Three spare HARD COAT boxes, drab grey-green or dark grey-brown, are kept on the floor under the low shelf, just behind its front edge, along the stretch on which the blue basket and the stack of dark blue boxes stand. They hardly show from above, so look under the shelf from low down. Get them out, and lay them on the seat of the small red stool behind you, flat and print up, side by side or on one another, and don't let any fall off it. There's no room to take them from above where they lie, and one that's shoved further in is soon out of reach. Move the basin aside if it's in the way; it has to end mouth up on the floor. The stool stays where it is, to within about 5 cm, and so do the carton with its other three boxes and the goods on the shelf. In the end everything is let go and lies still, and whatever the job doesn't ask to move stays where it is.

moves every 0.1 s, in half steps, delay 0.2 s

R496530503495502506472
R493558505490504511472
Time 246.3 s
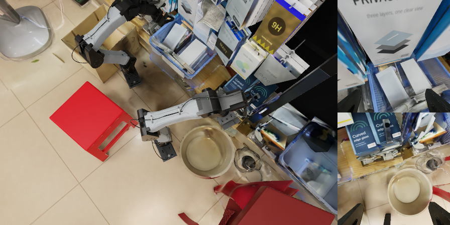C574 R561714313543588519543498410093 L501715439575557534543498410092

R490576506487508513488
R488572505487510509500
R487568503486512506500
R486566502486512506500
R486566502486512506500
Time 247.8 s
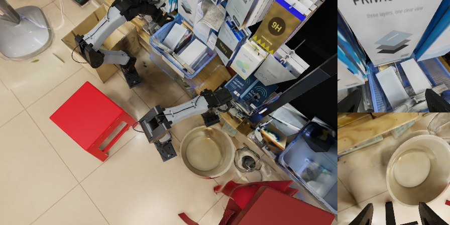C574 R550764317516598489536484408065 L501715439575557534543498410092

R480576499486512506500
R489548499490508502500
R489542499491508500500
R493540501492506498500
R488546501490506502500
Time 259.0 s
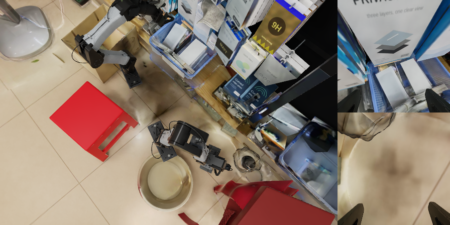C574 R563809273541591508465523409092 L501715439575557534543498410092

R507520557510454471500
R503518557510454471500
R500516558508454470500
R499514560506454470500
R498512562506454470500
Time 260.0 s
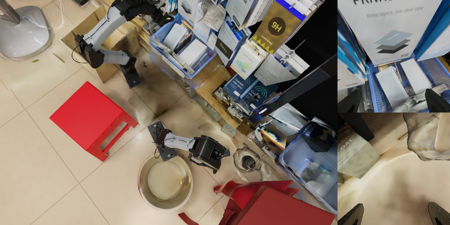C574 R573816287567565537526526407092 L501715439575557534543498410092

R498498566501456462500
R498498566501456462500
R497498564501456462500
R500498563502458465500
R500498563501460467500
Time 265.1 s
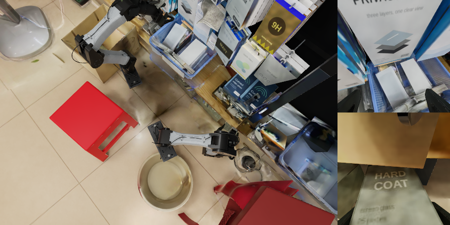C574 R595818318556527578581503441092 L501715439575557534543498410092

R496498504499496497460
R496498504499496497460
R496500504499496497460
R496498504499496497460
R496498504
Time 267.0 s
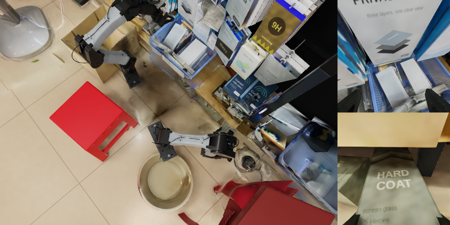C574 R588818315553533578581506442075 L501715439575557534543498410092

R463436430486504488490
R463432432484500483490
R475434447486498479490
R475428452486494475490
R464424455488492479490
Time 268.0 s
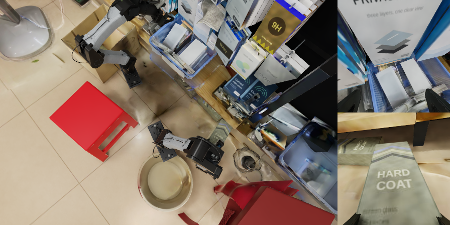C574 R566808295548553570576514437074 L501715439575557534543498410092

R449418495487476478490
R456422507488472476490
R462428519489470477490
R462434526494472481490
R463438538497472483490
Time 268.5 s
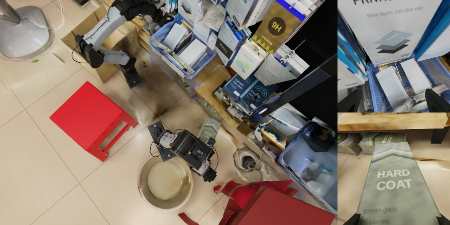C574 R550797295535559573584515447074 L501715439575557534543498410092

R462440548502472487490
R460444558504472491490
R456446565510472494490
R457446568512472495490
R460448572513474496490
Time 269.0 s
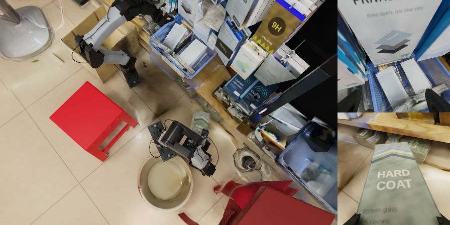C574 R539787303516562577594515469074 L501715439575557534543498410092

R460446572515474496490
R459446573517476497490
R459446573519478498490
R459444573522478500490
R456440574525480504490
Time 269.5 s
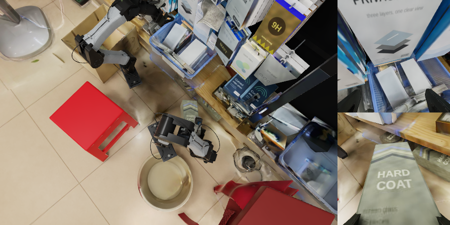C574 R529779316493560580598519494074 L501715439575557534543498410092

R457440572525482504490
R454438569525484504490
R451438567526484506490
R450438564526484511490
R445438560526484511490
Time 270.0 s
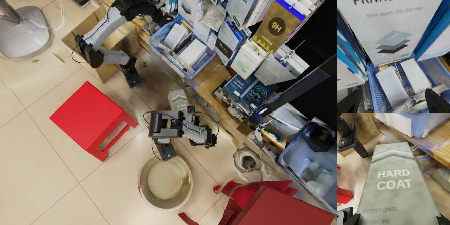C574 R520773327475556579597519517074 L501715439575557534543498410092

R442434558527484513490
R444434554526486511490
R441434551527486513490
R438430547526484515490
R440432544525486517490
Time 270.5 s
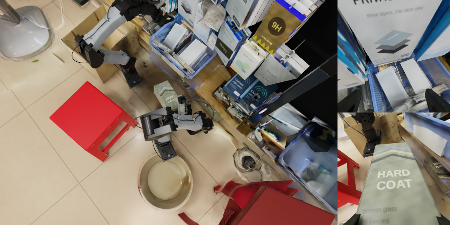C574 R507766336454549574589521541074 L501715439575557534543498410092

R440430539525486517490
R436426537527484518490
R440426535526486520490
R438422529525484521490
R436418529525480521490
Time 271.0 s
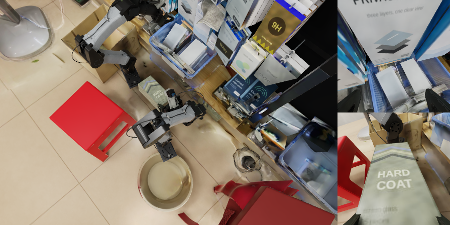C574 R491758342436542564575521563074 L501715439575557534543498410092

R446422527526484520490
R445418524528482521490
R436414520526478524490
R446418518524482523490
R443416512521480524490
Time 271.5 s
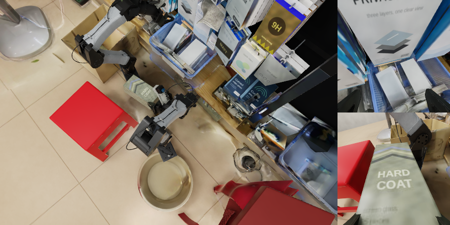C574 R477753343421536550559521578074 L501715439575557534543498410092

R435412505521474526490
R445418504519478525490
R439418496518474527490
R431418490518468527490
R445422490515474528490
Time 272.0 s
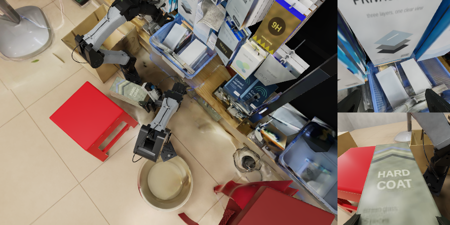C574 R465747343411532534541517590074 L501715439575557534543498410092

R442422482512472529490
R433422478515464528490
R445426479512470526490
R443426471509468527490
R436428468512464526490
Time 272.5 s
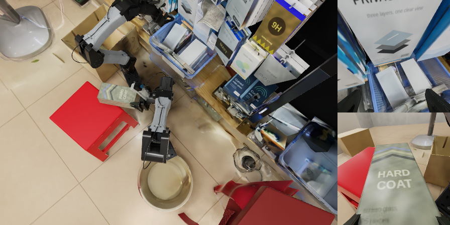C574 R452744340405528514518514597074 L501715439575557534543498410092

R446432469507468526490
R447436458499466524490
R440438454504460524490
R448440461504466522490
R448446456499464520490
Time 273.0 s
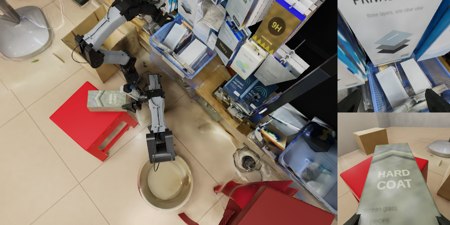C574 R442742335403526498500510600074 L501715439575557534543498410092

R442450451499460520490
R447452453499462520490
R448458452498464517490
R445464448499462515490
R454468453497466514490
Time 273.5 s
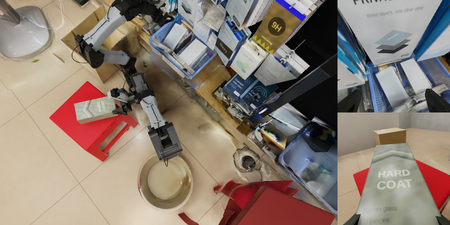C574 R429741327406523474474504596074 L501715439575557534543498410092

R469482464497474510490
R476490472501480507490
R483486480504484509490
R492488489506488510490
R498490495508492511490
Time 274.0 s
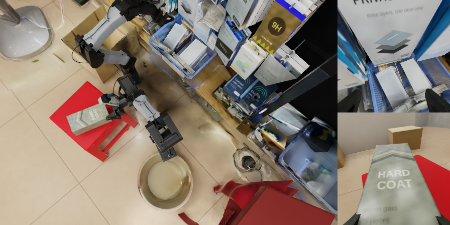C574 R421744320412523459459507591074 L501715439575557534543498410092

R498490495508492511490
R499492493508492511490
R501496494505492507490
R501500494504494504490
R500504496503496504490
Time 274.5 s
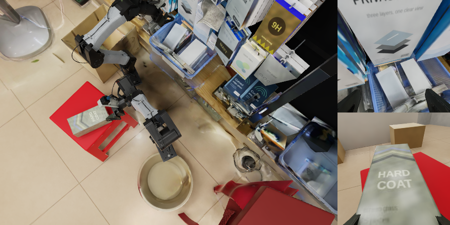C574 R420747319413526457456503590074 L501715439575557534543498410092

R500510496502496501490
R500514496
R502514496
R502516496
R501516498502500496519
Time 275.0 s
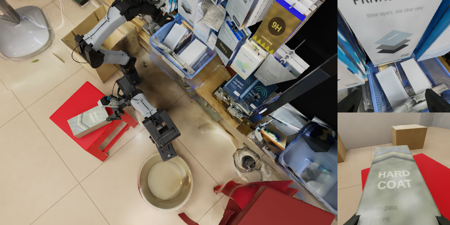C574 R420747319414525456455502589074 L501715439574557534543498410092

R501516498502500496519
R503516499502500496516
R504510497
R504506497
R504506497
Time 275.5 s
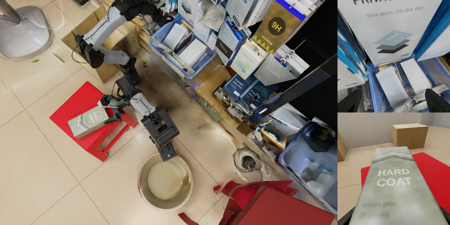C574 R419749319414525455454501589092 L501715439574557534543498410092

R504504497
R504504497
R504504497
R504504497
R504504497
R504504497
R504504497
R504504497
R503502499
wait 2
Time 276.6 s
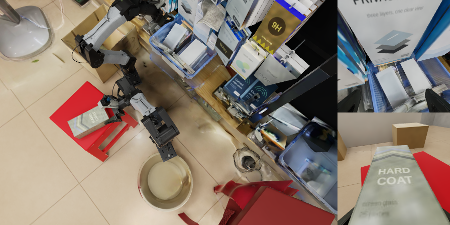C574 R420749319415526455454501589092 L501715439574557534543498410092

R509492504
R518482509
R521464521507500504500
R522448531511500510500
R521440538517500515500
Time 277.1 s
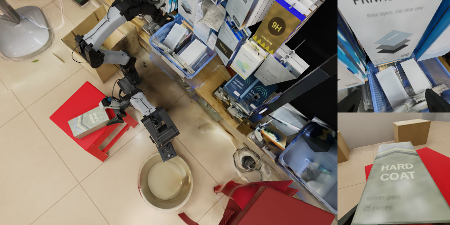C574 R422750317416528453454509588092 L501715439574557534543498410092

R521438539521498520500
R522440540523500521500
R525446544523502521500
R531468549517512520500
R537488556513520520500
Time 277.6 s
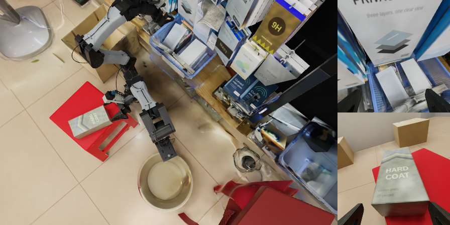C574 R429741320416528453455515588092 L501715439574557534543498410092

R545508558504532515500
R548522556496538513500
R553534547486544511500
R555538546479544510500
R556538544478546509500 L491506473500498496460
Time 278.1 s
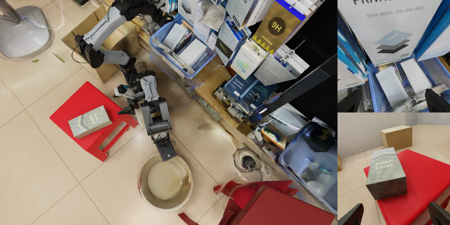C574 R439742330408523469472515595092 L501715439574557534543498410092

R558538545480546508500 L479512447501498494460
R558538540479546507460 L480522428500498491460
R560538541478546509460 L485522428501496489460
R562538538476546508460 L505532436499496493460
R564538537478546509460 L518536446500494496478
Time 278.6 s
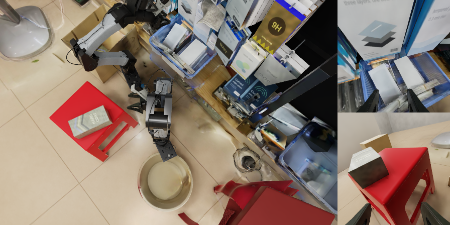C574 R451751337402517497502530595062 L500717428578554531539497408032

R565538535478546509460 L530538454498490499500
R566540533475546510479 L532536462500488500500
R568538530474546512500 L537532467501486498500
R570538526470548514500 L539536466502486501500
R571538524471548517500 L541538462504488502500
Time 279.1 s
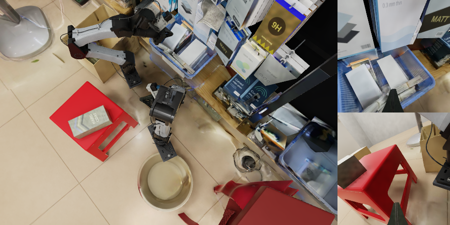C574 R465760344404515526529544585000 L506723412583551524530495405000

R572536521470548519500 L541536462504488500500
R573538519472546520500 L538536461505488498500
R576538518472546520500 L537536458507488499500
R576538513473546522500 L536534455507488499500
R579538508471548526500 L534534454508488497500
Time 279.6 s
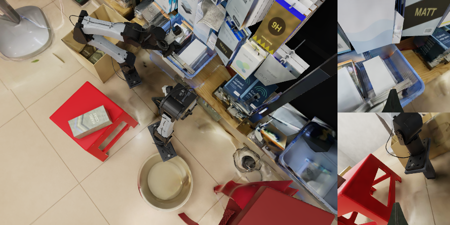C574 R480769348416514553550558564000 L516730399583551523529497404000

R579540504473546527500 L532534454506490496500
R578538501475546528500 L530534453507490495500
R577538498477544529500 L530534453507490495500
R576536496478544531500 L529538452509490496500
R578538492479544532500 L527538451509492496500
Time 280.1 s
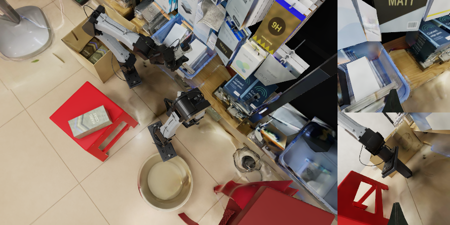C574 R495777350433515573559570540000 L525736386583550524528500404000

R577538489480544535500 L526534448508492493500
R577536485482542536500 L527532446509492491500
R576534482484542537500 L529530447507492490500
R581534482486540533500 L529530447508492488500
R581534480487540534500 L531526446506492487500
